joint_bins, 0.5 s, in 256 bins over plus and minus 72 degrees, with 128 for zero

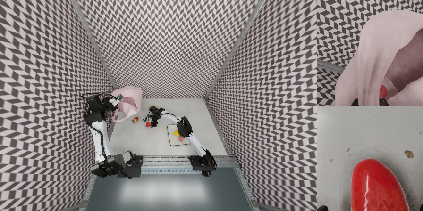R joints 47 148 130 -53 -22 -60, 342 158 35, -7 49 -87, 94 32 10, 84. L joints 26 71 86 -40 34 67, 352 378 413, 93 -17 -34, -37 -56 -74, 18. Camera -107 66 900, 63 0 -78, 0 -100 0

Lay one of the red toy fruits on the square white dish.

128 130 129 128 128 128 178 128 128 128 128 128 128 0
